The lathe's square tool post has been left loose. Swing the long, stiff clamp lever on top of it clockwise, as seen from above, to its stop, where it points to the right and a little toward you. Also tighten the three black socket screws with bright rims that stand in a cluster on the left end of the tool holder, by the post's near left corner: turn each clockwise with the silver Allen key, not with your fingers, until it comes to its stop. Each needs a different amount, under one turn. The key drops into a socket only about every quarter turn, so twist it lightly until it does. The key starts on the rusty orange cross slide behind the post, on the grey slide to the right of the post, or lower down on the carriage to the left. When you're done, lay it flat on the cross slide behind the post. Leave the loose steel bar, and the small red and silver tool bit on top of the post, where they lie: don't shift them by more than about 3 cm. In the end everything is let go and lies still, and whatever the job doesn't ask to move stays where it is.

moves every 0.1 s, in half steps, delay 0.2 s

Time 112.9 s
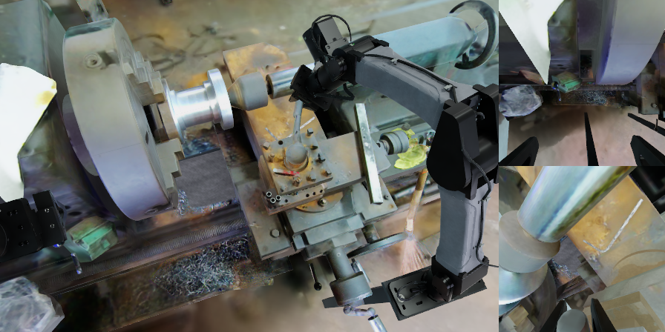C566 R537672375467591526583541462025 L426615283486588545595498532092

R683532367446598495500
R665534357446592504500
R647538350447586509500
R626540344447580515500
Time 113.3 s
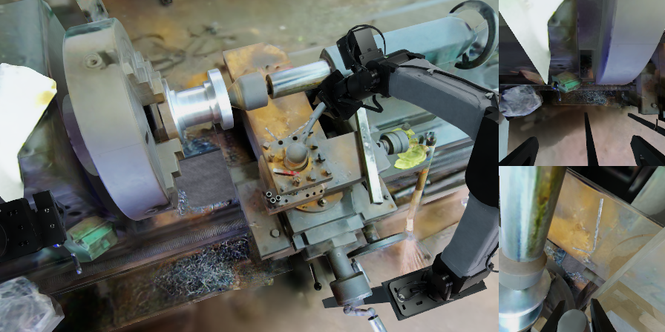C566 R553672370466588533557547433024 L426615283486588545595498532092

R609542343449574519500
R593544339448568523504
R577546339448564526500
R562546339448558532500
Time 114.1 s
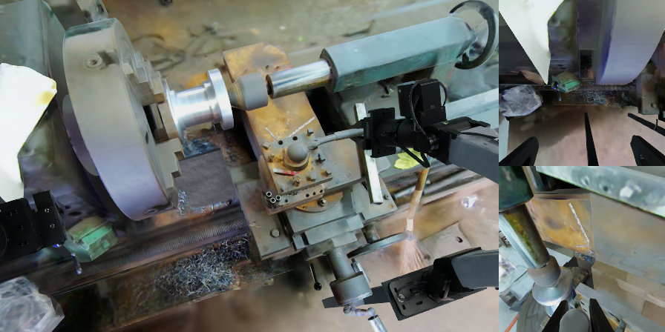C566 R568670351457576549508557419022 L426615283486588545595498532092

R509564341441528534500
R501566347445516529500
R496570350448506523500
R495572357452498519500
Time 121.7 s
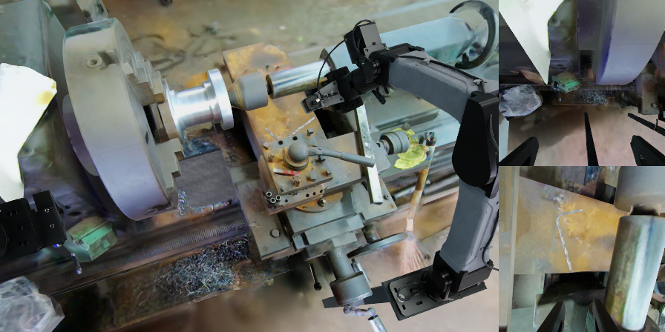C566 R553680379463589525458460581028 L426615283486588545595498532092

R491560516
R490556518500504500500
R489552519
R487552521502504501500
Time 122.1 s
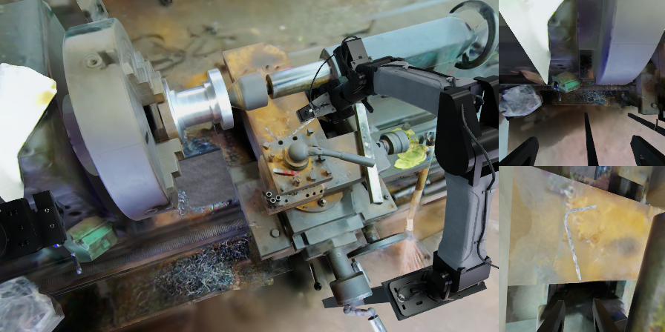C566 R552692379465591521457464583028 L426615283486588545595498532092

R487550521
R486546522506504502500
R487544521506504502500
R489544519507504504500
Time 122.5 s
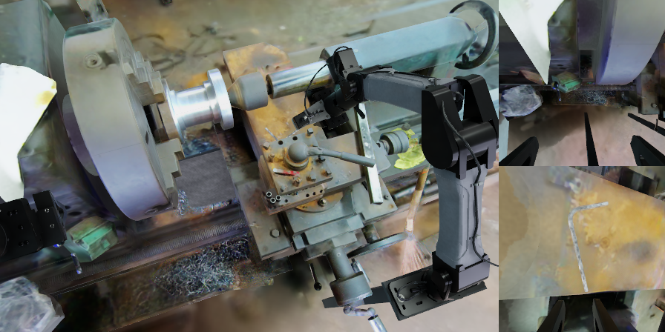C566 R551703380466592519456467583028 L426615283486588545595498532092

R489546519507504504500
R489548519509504502500
R490548515506504502500
R489548512506502502500
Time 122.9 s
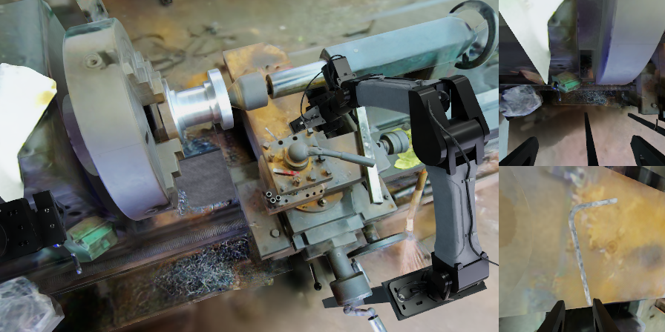C566 R550709381466592520455466583028 L426615283486588545595498532092

R492530512506504502500
R494512513506504502500
R494500513506504502500
R495498512505504504500
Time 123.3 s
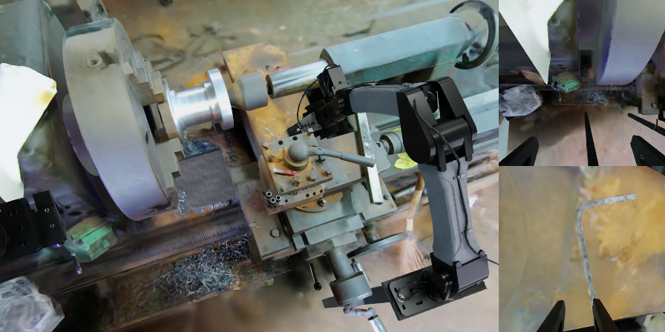C566 R549716382467592520455466582028 L426615283486588545595498532092

R496498510505504504500
R496500510505504504500
R496500507
hold
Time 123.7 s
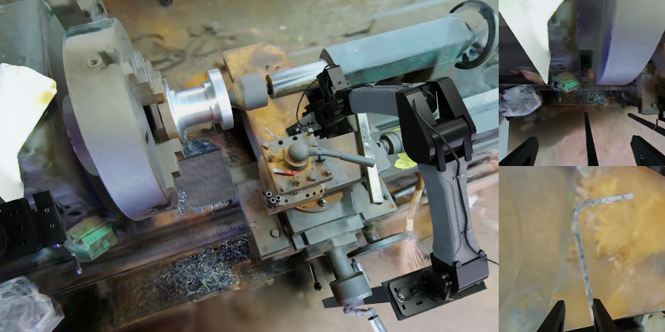C566 R548716382467592521455465582028 L426615283486588545595498532092

hold
R501504496
R502506494
R504506493
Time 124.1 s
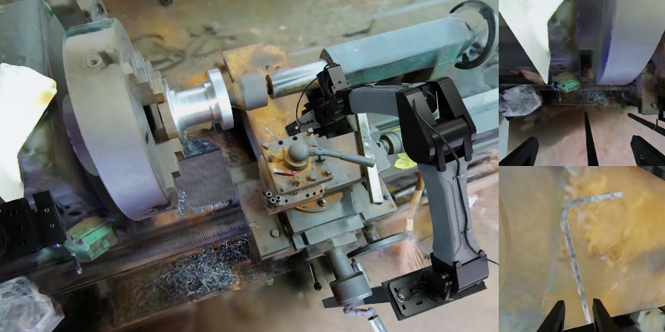C566 R548715384466591524457462582028 L426615283486588545595498532092

R504506493
R504506493
R498514496
R493522502496500499500
R490526505
R485522511
R483510517
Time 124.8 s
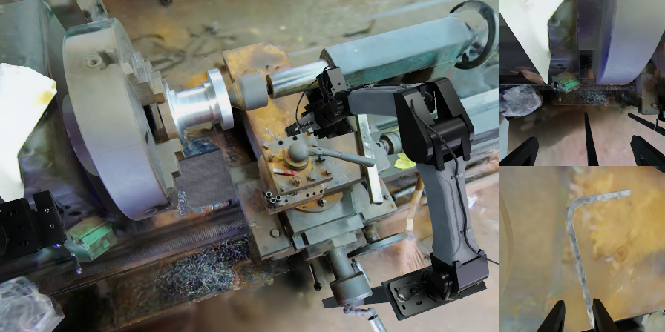C566 R548718383466592522457464583028 L426615283486588545595498532092

R483514514
R488514508
R492514503
R494514500
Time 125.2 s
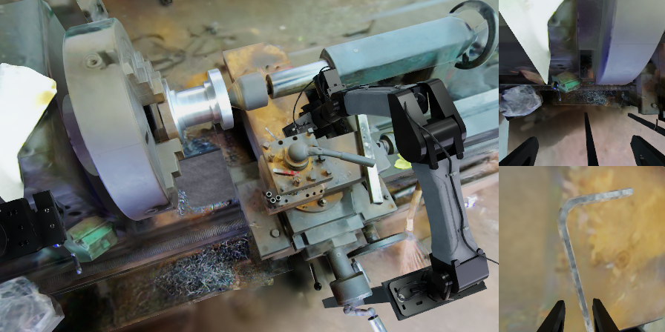C566 R546720385466591523457463583028 L426615283486588545595498532092

R494514500
R496514499
R496514499
R498514496
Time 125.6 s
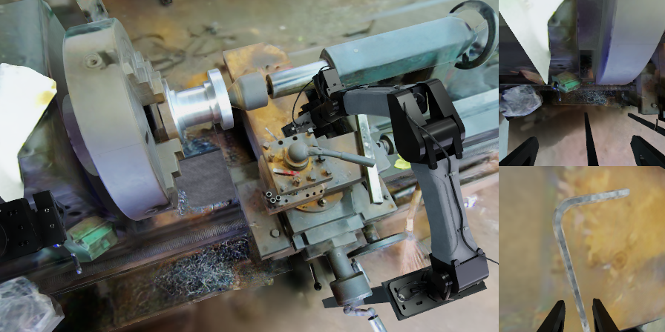C566 R546720386466591523457463582028 L426615283486588545595498532092

R500514494
R501514493
R501514493
R501514493
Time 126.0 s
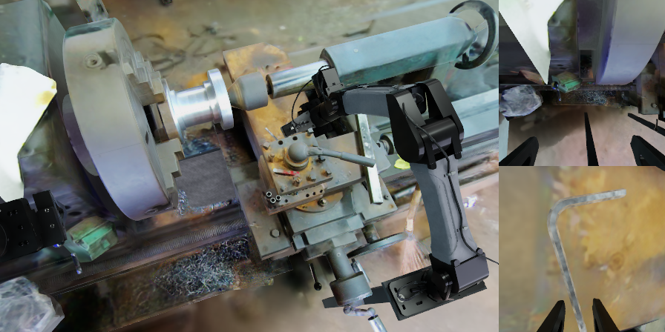C566 R545720386465591524457462582028 L426615283486588545595498532092

R502514491
R502514491
R502514491
R502514491496498499472
R502514491496498499472
R502508491497498500489
R505508488496500499492
R505508488496500499492
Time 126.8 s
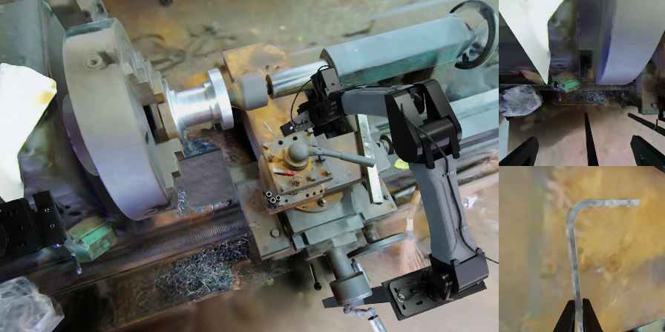C566 R545720387465590525457461582009 L426615283486588545595498532092

R505508488496500499492
R505508488
R505508488
R505508488
R505508488
R505508488
R505508488
R505508488
R505508488
R505508488
R505508488
R505508488
R505508488
R505508488
R512492484 L500500500500500500464
R518476479 L500500500500500500464
R524460476494500498492 L500500500500500500481
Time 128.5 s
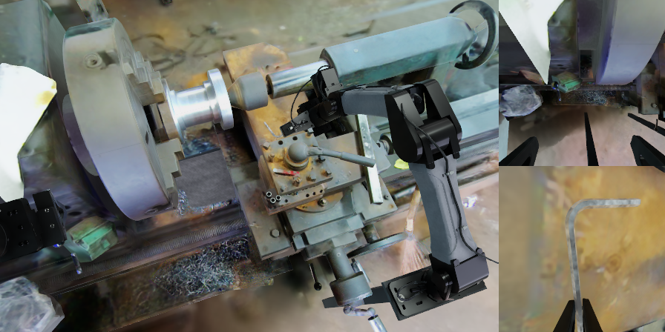C566 R545720387465590525457461581009 L426615283486588545595498532076

R527444473491500498492
R528424477491500498492
R527404481493500499492
R519386493
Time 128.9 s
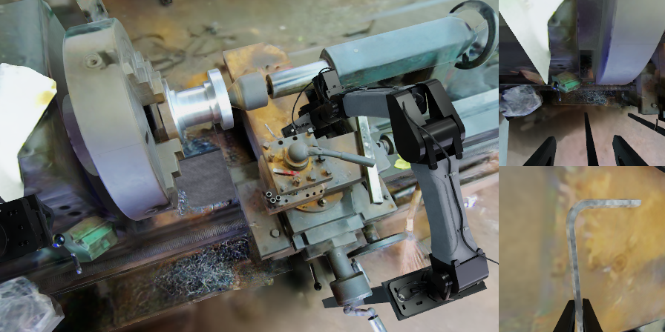C566 R546720384465591523456462582009 L426615283486588545595498532057

R516368509503502505492
R515358510505502507492
R512354513506502508492
R507358522512502511492
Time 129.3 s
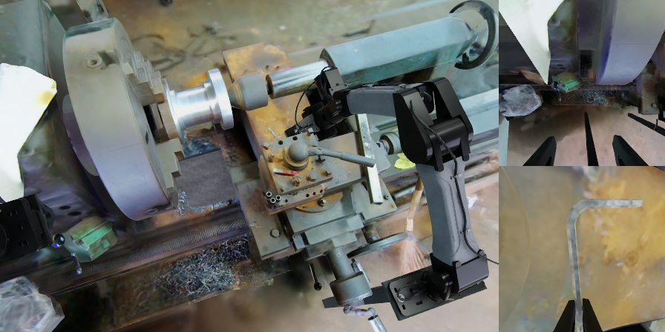C566 R548717380468593517456470584009 L426615283486588545595498532057

R503362530516502512492
R499362534521502513492
R498362538524502515492
R500362537524502515492
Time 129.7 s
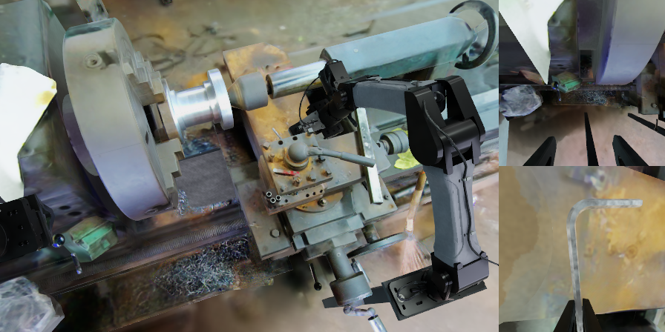C566 R551710376470595512455475586009 L426615283486588545595498532057

R500364537525502517492
R499362534525500517492
R498358533525500517492
R498348530527500518492
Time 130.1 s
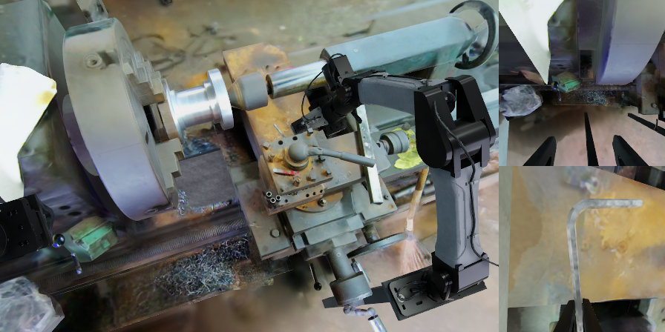C566 R551704376469594514456473586009 L426615283486588545595498532057

R499338528530500518492
R503314521531498519492
R505292518533498521492
R497272503528504522492
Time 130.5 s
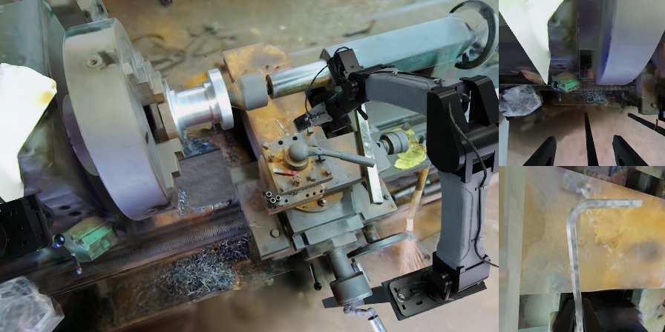C566 R552697376468594516457471585009 L426615283486588545595498532057

R488262487524508524492
R456280453508522528492
R429298430491536532492
R405320409479544533492
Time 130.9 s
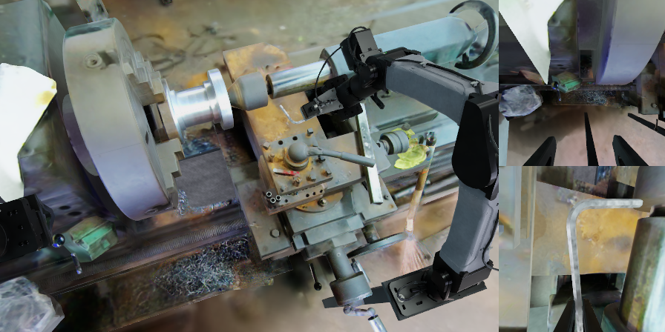C566 R553675372466592521462466586009 L426615283486588545595498532057

R401338395473548534492
R424354407475548531492
R444362424481548528492
R460368452490540526492
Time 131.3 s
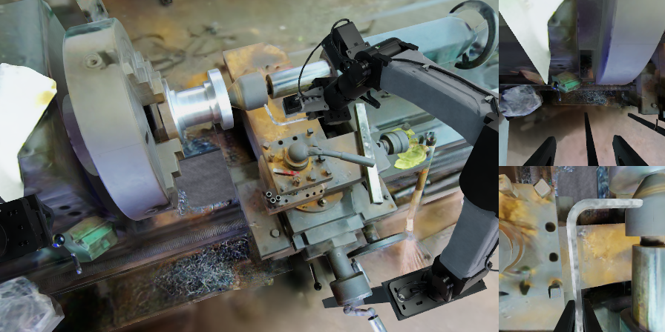C566 R538665355464593509480483596009 L426615283486588545595498532057

R468374467498532527492
R463374457498532527492
R457372443495534527492
R448368423488538526492
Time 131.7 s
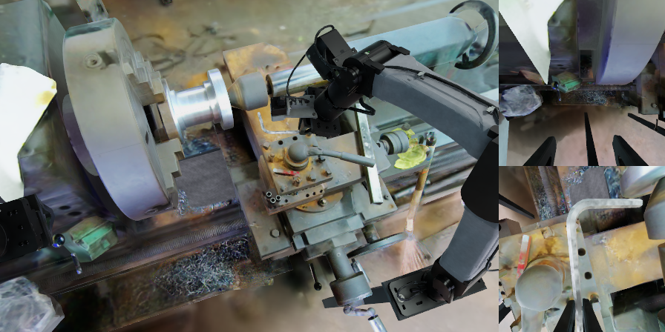C566 R535662346466594503498496600009 L426615283486588545595498532057

R447370409483542525492
R460378425487540524492
R470388437490536523492
R475394446493534523492 L527508502498498490500
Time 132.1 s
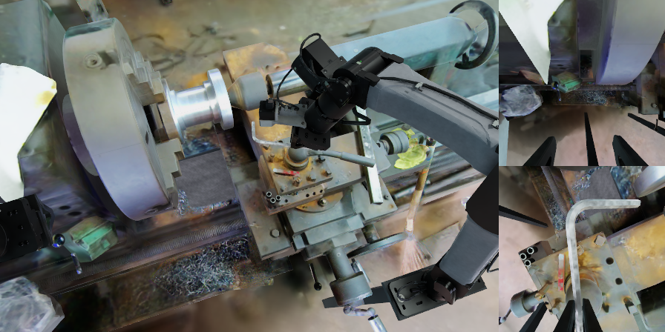C566 R529658335466594498512506599009 L426615283486588545595498532057

R478396446493534523492 L554516505496496480500
R475400422486538519492 L597530508492492467500
R476406400480544517492 L632544504488490453500
R484412403478542516492 L654550500485484441500
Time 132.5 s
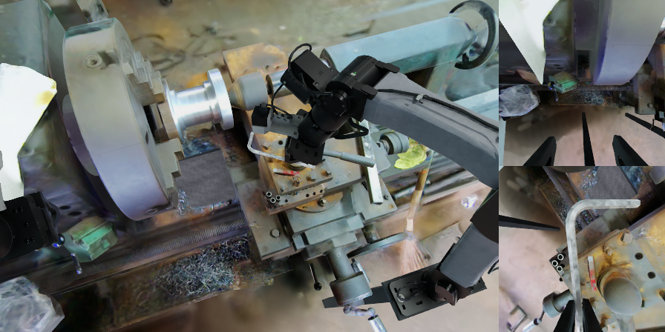C566 R525655325467594494528516595009 L430616285489589545594495532057

R492418416481540515492 L664546495484480436500
R496422438487538515492 L668540496486476434500
R496426446490534515492 L669538499487474433500
R499432425485538511492 L667536510488474431500
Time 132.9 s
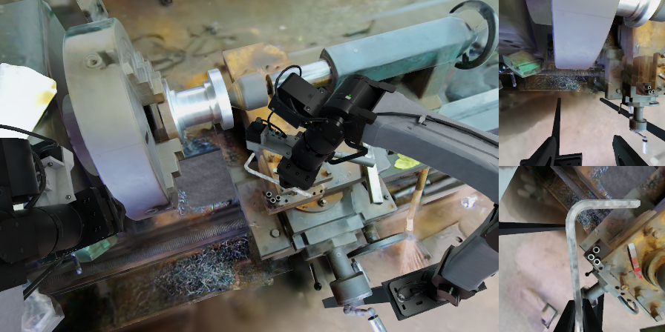C566 R523653311470594487545526585009 L453625287510592537591476535057

R502436403479546508492 L666530517491472431500
R511444382473554503492 L667528524491474431500
R514450374470562501492 L669526528494474431500
R513450397475558502492 L653532538497478439500
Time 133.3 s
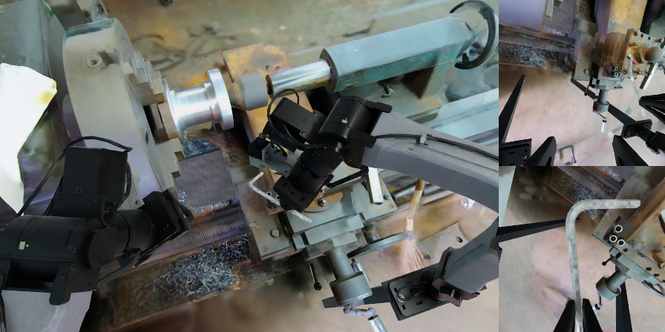C566 R523654298474595482561530573009 L479634286534589530577456545057

R508450422479552506492 L638536546499480449500
R497444460489538512492 L604530551505484464500
R492440485497524519492 L580528551505488476500
R489436498502514525492 L548516539506492484500
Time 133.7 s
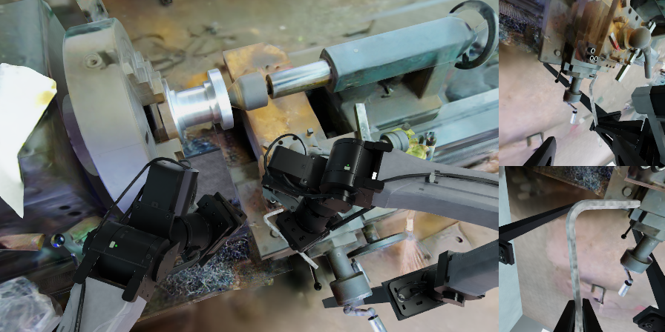C566 R527657280482595474582529550009 L502645289553580529560441554057

R487436499503508527492 L527504527505494488500
R487436499505504528492 L515498516504496493500
R486434501505502528492 L512500508
R487440502506502527492 L510502504
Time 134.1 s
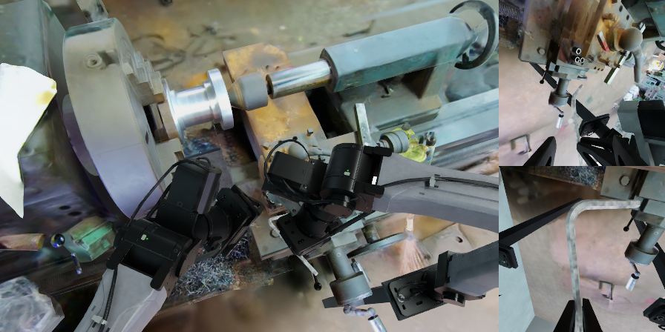C566 R527656280481595474585529545009 L507647294556576532554437555057

R489452504506500521492 L509504502
R489466504505500515492 L507506501
R489480506502500510492 L504506501
R489486506502500507492 L503504500
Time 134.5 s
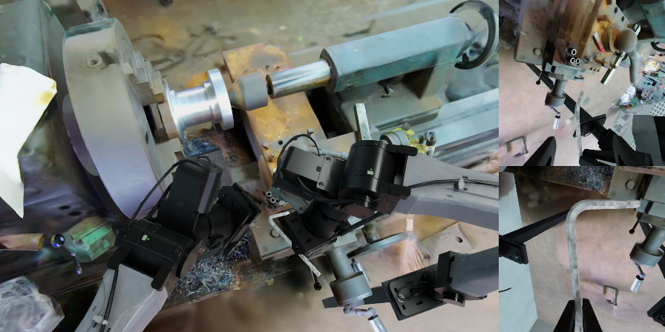C566 R527650279474593476582535545009 L508646294557575533553436555057

R490490505
R495492503
R497496503
hold
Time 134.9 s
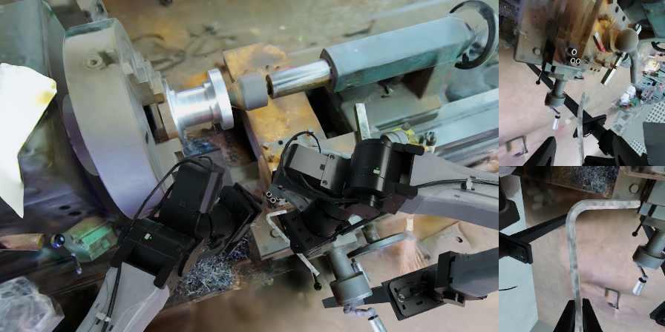C566 R526649279472593476581537545009 L508647294557576533553436555057

hold
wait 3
L504506498501500496489
L507512501501500493489
L510516501502498491494
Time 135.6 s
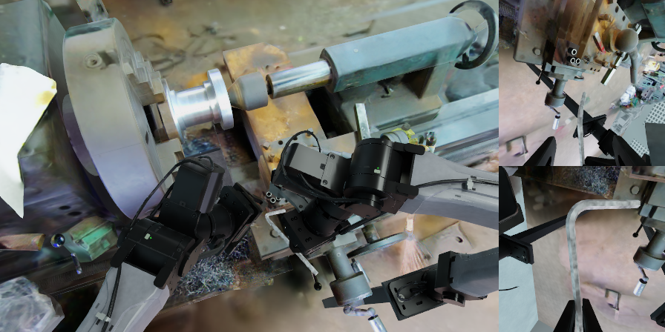C566 R526649280471593476581537545009 L508647294557575533553436555052

L513510503504498490500
L516506506505498488500
L518502510506498487500
L519504511506498490500
